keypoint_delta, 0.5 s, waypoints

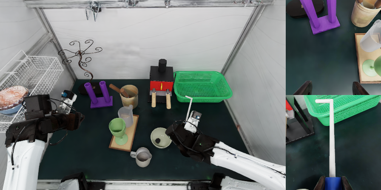R 205 626 335, 23 51 83, 91 17 -37, 22. L -302 533 331, 14 74 66, 98 1 -22, 56. Camera 792, -1 76 65, 100 1 0

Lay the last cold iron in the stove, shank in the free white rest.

R531607524558530462516516472 L500500500500500500500500500
